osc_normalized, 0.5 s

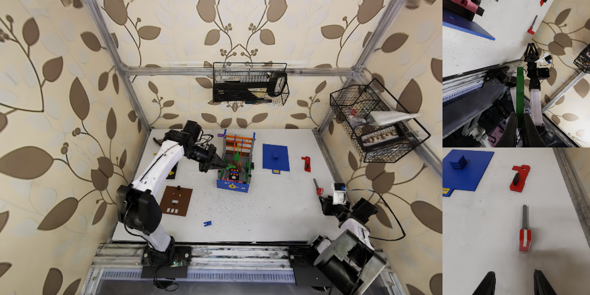R 233 -410 70, 81 3 -59, 1 -100 -4, 37. L 275 65 277, -12 -85 -51, 45 -51 73, 7. Camera -127 70 889, 63 1 -78, 1 -100 -1

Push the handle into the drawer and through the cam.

[0.057, 0.001, -0.042, -0.004, -0.002, 0.002, 0.19, 0.136, -0.069, -0.236, 0.073, 0.478, 0.295, 1.00]
